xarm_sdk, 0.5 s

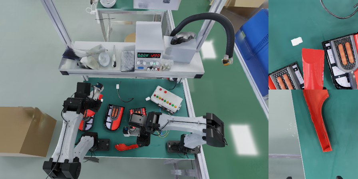R 9 -7 115, -29 20 -94, 94 -11 -31, 50. L 203 251 204, 45 -13 -88, -42 -91 -8, 19. Camera -147 31 971, 50 1 -86, 2 -100 1
right.set_servo_cartesian([8.7, -7.3, 114.9, -161.6, -9.1, 80.1])
right.set_gripper_position(447)
left.set_servo_cartesian([203.1, 251.3, 204.5, -174.6, -27.4, -27.2])
left.set_gripper_position(172)

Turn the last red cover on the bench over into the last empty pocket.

right.set_servo_cartesian([7.8, -11.4, 102.2, -171.4, -4.4, 95.4])
right.set_gripper_position(454)
left.set_servo_cartesian([200.3, 291.3, 152.4, -177.7, -14.6, -11.3])
left.set_gripper_position(119)
